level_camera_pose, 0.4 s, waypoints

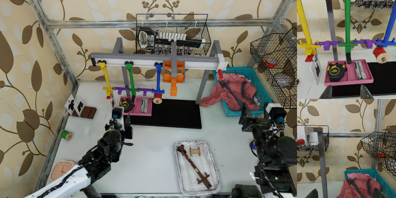R 374 517 376, 7 -17 98, 100 0 -7, 68. L -116 617 405, 13 15 98, 99 1 -13, 36. Camera 881, -2 78 62, 100 2 0
R593629344507483598600500493068 L471654351513515598599501487036

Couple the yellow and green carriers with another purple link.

L469655351508514599600501491036
